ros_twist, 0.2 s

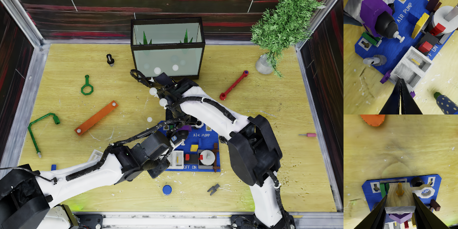R 345 -54 60, 13 -11 -99, -3 -99 11, 48. L 213 19 48, 30 -36 -89, -80 -59 -3, 0. Camera 4 -5 857, 42 -1 -91, 0 -100 1

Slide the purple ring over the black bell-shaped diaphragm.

right_twist: {linear: {x: 0.003, y: 0.000, z: -0.002}, angular: {x: 0.03, y: 0.13, z: 0.02}}
right_gripper: {position: 0.036}
left_twist: {linear: {x: -0.001, y: -0.002, z: -0.001}, angular: {x: 0.00, y: 0.00, z: 0.00}}
left_gripper: {position: 0.000}
